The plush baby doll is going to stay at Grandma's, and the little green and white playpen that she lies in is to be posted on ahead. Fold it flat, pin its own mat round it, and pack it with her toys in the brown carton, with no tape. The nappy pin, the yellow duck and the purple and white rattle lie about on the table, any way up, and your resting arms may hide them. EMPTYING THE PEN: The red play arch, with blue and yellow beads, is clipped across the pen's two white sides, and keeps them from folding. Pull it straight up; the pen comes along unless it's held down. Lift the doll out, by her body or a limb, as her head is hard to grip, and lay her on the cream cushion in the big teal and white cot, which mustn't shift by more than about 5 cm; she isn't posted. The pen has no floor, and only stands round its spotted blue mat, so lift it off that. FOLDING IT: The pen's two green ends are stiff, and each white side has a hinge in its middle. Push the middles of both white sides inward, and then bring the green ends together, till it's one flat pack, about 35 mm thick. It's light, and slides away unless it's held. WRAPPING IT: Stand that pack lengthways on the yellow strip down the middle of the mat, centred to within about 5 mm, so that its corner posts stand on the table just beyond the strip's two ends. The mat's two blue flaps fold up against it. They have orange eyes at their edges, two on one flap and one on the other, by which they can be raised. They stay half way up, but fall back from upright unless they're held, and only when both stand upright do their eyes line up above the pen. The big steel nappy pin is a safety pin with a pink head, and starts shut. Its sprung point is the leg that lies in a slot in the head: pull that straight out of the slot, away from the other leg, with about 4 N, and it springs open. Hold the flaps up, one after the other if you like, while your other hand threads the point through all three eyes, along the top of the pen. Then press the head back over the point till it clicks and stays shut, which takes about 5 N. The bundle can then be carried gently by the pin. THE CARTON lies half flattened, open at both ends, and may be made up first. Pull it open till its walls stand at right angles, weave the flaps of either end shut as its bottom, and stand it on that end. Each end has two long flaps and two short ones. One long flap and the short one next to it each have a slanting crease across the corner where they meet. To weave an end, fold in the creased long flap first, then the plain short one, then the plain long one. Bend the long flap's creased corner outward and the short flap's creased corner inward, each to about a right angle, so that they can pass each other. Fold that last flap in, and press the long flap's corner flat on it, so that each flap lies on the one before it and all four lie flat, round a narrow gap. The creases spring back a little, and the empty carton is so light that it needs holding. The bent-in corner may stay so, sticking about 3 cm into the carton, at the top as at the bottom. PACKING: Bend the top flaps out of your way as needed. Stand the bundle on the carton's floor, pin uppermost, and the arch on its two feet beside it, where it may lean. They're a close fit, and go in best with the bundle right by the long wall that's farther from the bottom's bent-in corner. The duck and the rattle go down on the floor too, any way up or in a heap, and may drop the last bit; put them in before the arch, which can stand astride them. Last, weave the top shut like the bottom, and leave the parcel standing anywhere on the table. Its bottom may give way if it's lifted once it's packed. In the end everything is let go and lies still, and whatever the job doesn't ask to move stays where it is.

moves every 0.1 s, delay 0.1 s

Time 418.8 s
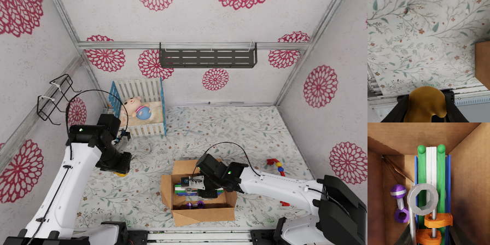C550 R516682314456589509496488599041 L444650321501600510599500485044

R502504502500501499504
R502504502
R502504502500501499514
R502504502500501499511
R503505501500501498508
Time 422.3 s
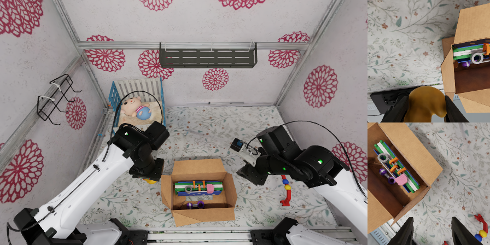C550 R555641320466587535560492580052 L475649314502600507599499486044

R541507490492518497500 L534495496503489501490
R540510490492518498500 L535496496503490501490
R541514491492518498500 L537497497503490501490
R538515492492517499500 L534498497503491501490
R537517492492516500500 L535500497503491501490
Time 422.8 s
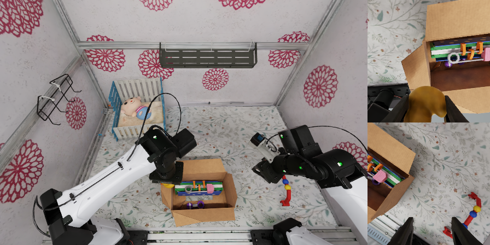C550 R572641322476588541579493561052 L491650310501600506600500492044

R537519493492516501500 L536502497503491500490
R532520493492514501500 L534501498504492500490
R531521495493513501500 L535503497503492500490
R531522497494513501500 L537502498504492499490
R530521498495513501500 L536502499504493499490
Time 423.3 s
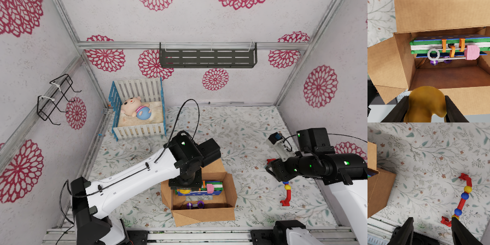C550 R587647323486590541592496539052 L505652306498600505600502497044

R530521500496513502500 L538503498504493499490
R530521502496513502500 L539503498504493499490
R529521502496513502500 L536503498504494499490
R529523503496513502500 L531506499504495500490
R529523503496513503500 L524508502503495500490
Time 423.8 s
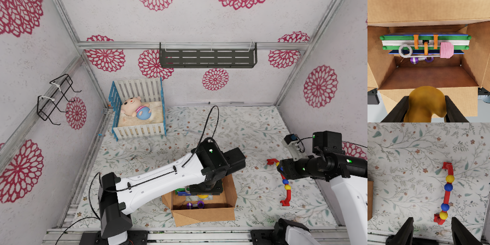C550 R602654326495591542599498517052 L520655303499600506600501501044

R528522503496513503500 L521508503504496500490
R516516501497508503500 L514505505504496499490
R508517500497505502500 L514506505504497499490
R504519498497503502500 L513507506504498499490
R504522496496504503500 L514510506503499499490
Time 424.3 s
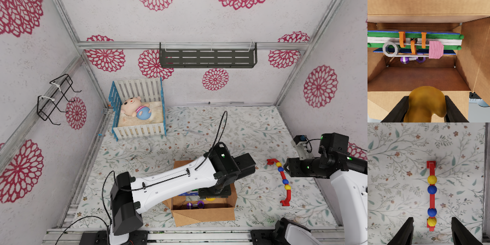C550 R611660328500591542600498503052 L526659302498600506600501505044

R503518495496503503500 L512508505503499500490
R500516495497502502500 L509504505503499499490
R498515495497501502500 L506500504503499499490
R496516494497501502500 L504498504504499499490
R496515494497501503500 L503498504503499499490
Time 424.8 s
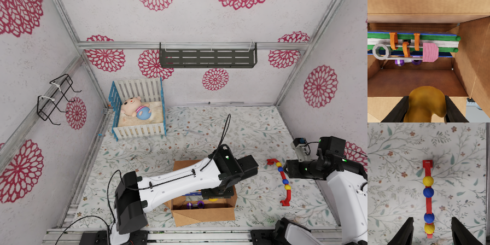C550 R613665329501591541600498500052 L529662303499600506600501505044

R496514494497501502500 L503498504503499500490
R496513494497501502500 L502498504503499500490
R496511494497501502500 L502498504503499500490
R496509493497501502500 L502498504503499500490
R496507493496501503500 L502498504503499500490
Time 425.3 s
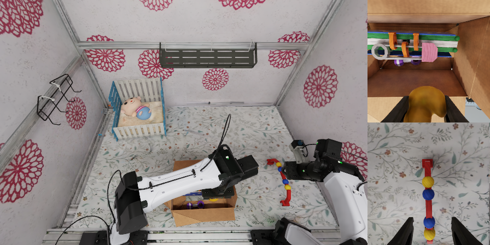C550 R613669329501591541600498500052 L529662302499600506600501505044

R496506492496501503500 L502498504503499500490
R495505492496500503500 L502498504
R495506492496500503500 L502499503
R495505492496500503500
R495505492496501503500
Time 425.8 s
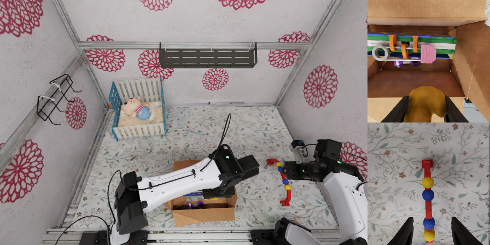C550 R614669329502591542600498500052 L529661303499600508600500506044

R495506492496501503500
R495506492496500503500
R495505492496500503500
R495506492496500503500
R495506492496501503500
R495506492496501503500
R495506492496500503500
R495506492496500503500
R495506492496500503500
R495506492496501503500
R495506492496501503500
R495506492496500503500
R495506492496500503500
R495506492496500503500
R495506492496500503500
R495506492496500503500
R496505492496500502500
R497504494497500502500
R498502496
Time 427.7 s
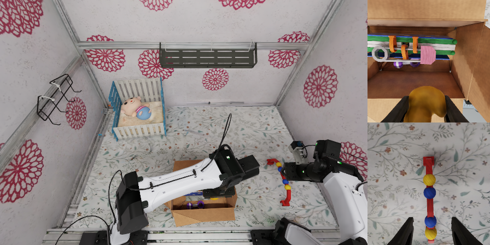C550 R613670328500592540600500500052 L530662304499600509600501506044

R499501498
R499501499
hold
hold
R500506501499500500484 L501505498
R500511502499500500484 L502510496
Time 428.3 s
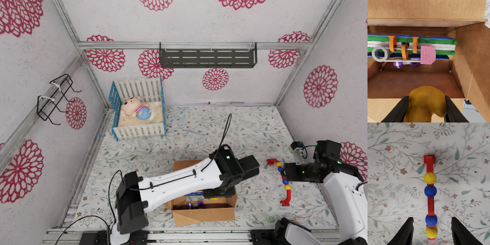C550 R613670328500592539600500500049 L530662304499600509600501506044

R500515504500500500490 L503516495
R501515506 L503520494499500500490
R503513509 L504521495
R504512511502499499500 L505520496499499499490
R503510510 L504521497
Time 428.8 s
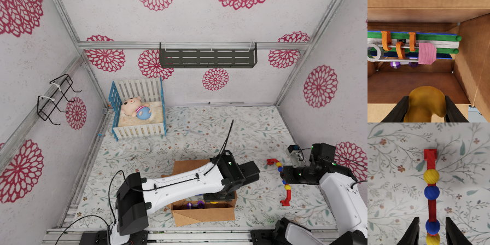C550 R612676327498593537600502500036 L530667302498600508600502505044

R502509508503500499500 L504523498
R501508506503500498500 L503525499
R502508506503500498500 L503524499
R502507507503500498500 L504524500
R502507507503500499500 L504524499
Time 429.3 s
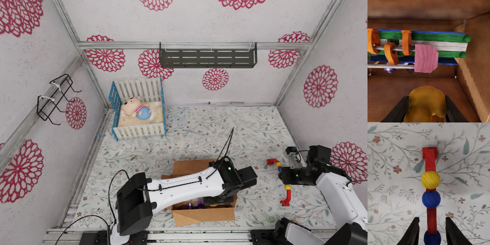C550 R613681328498593536600502500036 L530674301497600508600502506044

R502505506 L504519499
R501502505 L503516500
R501499505 L503515500
R500499504 L501513499
R500499503 L500513499
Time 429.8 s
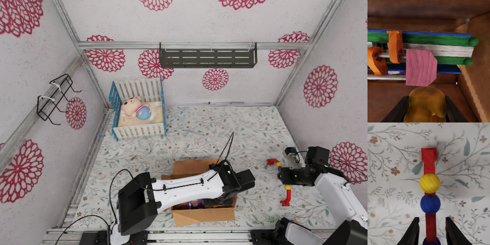C550 R613683329499593538600501500036 L531680302498600508600501506044

R500499503 L500513500
R500499503 L500512500
R500499503 L499513500
R500499503 L499514500
R500499503 L498513500
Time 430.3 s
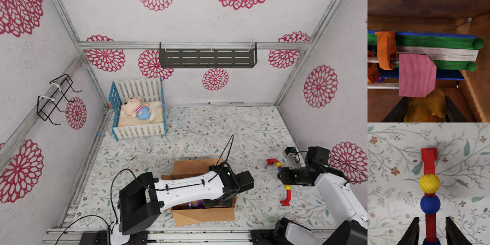C550 R613683329499593538600501500036 L532683302499600508600501506044

R500499503 L499511500
R500499502 L498508500
L499506500
L498506499
L497505499
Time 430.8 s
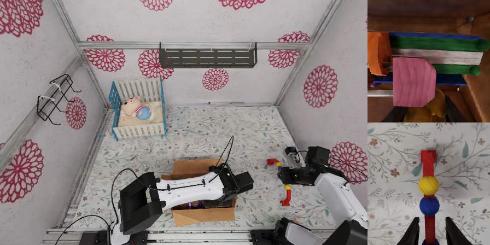C550 R613683329499592539600501500036 L532685302499600509600500506044

L497505499
L497505499
L497505499
L497505499
L497505499
L497505499
L498505499
L499503499
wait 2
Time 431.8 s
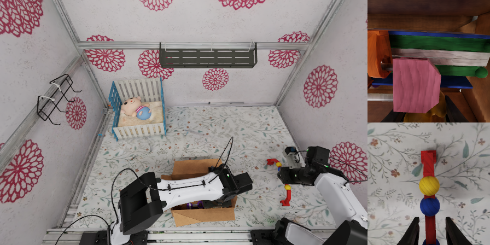C550 R613683329499592539600501500036 L531686302498600508600501506044

hold
hold
R500500500500500499464 L500500499499500500514
R500501500500500499464 L500500500499500500513
R500501499500500500484 L500500500499500500512
R500501499500500500489
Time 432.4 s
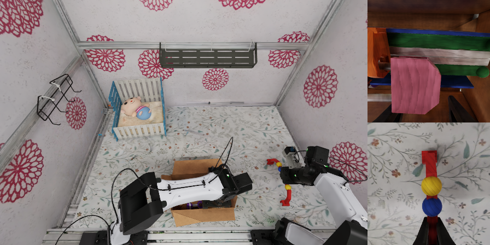C550 R613683330499592539600501500011 L531686301499600507600501506056

R500501499500500500489
R500501499500500500489
L499490501
L499480500
L499471499
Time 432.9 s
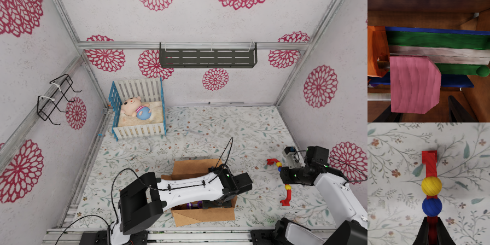C550 R613683330499592539600501500011 L531686301499600507600501506056

L500465499
R500489499 L497458499
R500478499 L495452498
R500466499 L492445499
R501456501 L488442500500501501500
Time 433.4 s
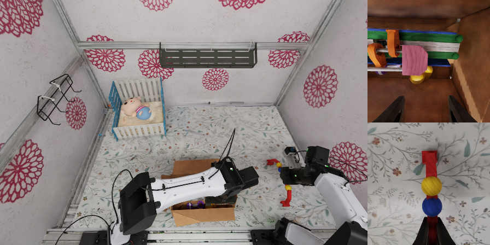C550 R612681329499593538600501500012 L534673301500600507600499506056

R501453501 L475447504502505502500
R500456498 L463453509503509502500
R499462495 L453462513505513502500
R498467494 L450464517508516500500
R498470495 L451469517509518499500
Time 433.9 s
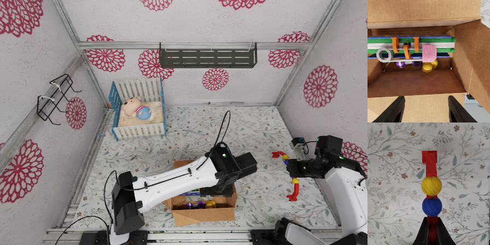C550 R613666330499592540600500500012 L526658304501600508600499499056

R499470495 L454473518510519499500
R500469497 L457476520510519498500
R500470497 L459478521511519498500
R500471497 L460477521511520497500
R499472497 L462476521512521496500
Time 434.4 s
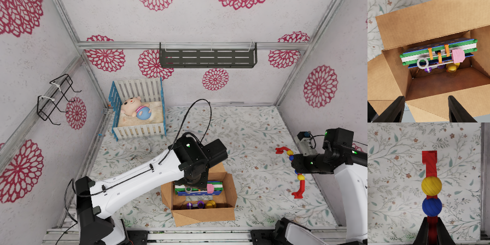C550 R613657330500591540600500501012 L509651309503599514598500482056

R499472497 L464476521512521496500
R500480497 L463478520512522496500
R500489497 L462481518512523496500
R500495497 L468485514510521496500
R500495499 L468487512510523494500
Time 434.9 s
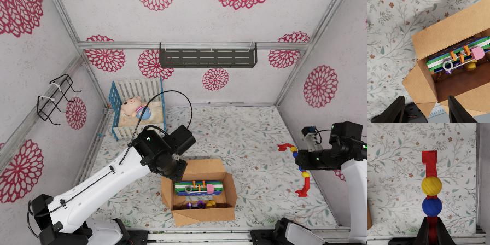C550 R613649330499592540600501501012 L492645317509597521593500462056

R501495500 L469490511509525493500
R501494501 L475492508508523494500
R501494501 L476492507509525493500
R501494501 L475494506510528492500
R502494501 L479495505509523492500
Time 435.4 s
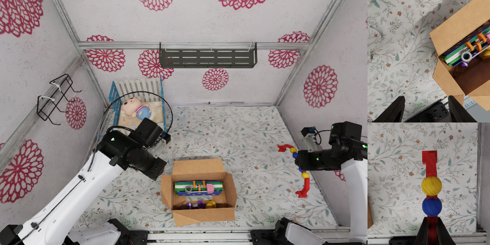C550 R613649329499592539600501501011 L475645320518596524582499442056

R501494501 L479493505510524492500
R501494501 L484493505510526492500
R501494501 L482495506509524492500
R502494501 L490494503508520494500
R502494501 L495494500508519494500
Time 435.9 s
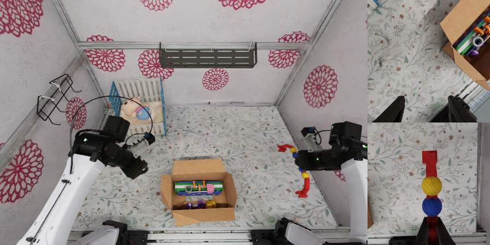C550 R613649329499592539600501501011 L462646323528593524569497428056

R501494501 L496495498506517495500
R501494501 L493496499505514495500
R501494501 L494496499505513496500
R502494501 L497496499504512496500
R502494501 L498495499504511496500
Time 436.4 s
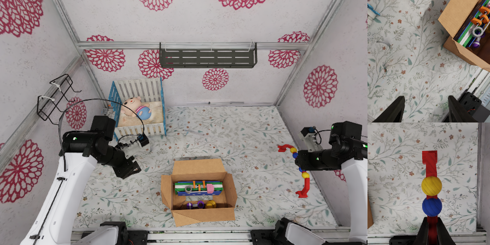C550 R613649329499592538600501501011 L457646324534591522558498419056

R502495502 L498495499504509495500
R501495502 L497494500504508495500
R501495502 L499493500505507496500
R502494502 L502493499504506496500
R502494501 L505492499504505497500
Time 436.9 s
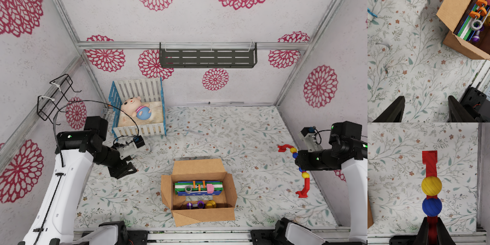C550 R613649329499592538600501501011 L454647324537590521553498415056

R502494502 L505493499503503497500
R502495502 L505493500503502497500
R501495502 L505493500503502497500
R502495501 L505492500503502497500
R502495501 L505493500503502497500
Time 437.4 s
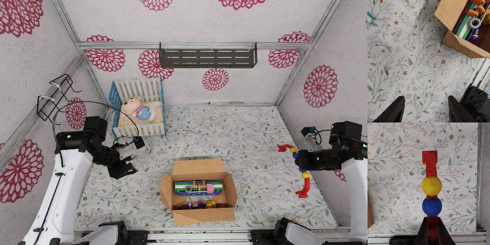C550 R613649329499592538600501501011 L454647323538590520550498413056

R502495501 L505493500503501497500
R501495502 L505492500503501497500
R501495502 L505492500503501496500
R501495501 L505492500503501496500
R501496501 L505492500503501497500
R501496501 L504493500503501497500
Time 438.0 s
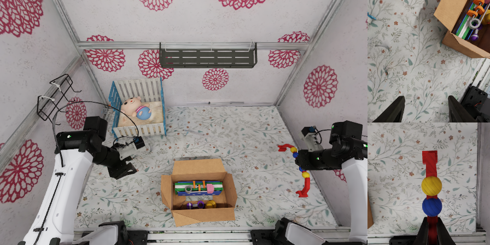C550 R613649329499592539600501501011 L454647323538590520550498413056

R501496501 L504493500503501497500
R501496501 L504493500503501497500
R501497501 L504493500503501497500
R501497501 L504493500503501497500
L504493500503501497500
L503494500503501498500
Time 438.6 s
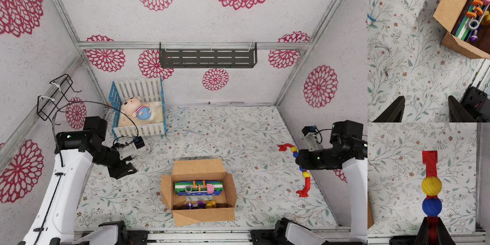C550 R613648329499592539600501501011 L455646323540590520549498413056

L502494500
R501498500 L501495500
L501495500
L501495500
L501495500
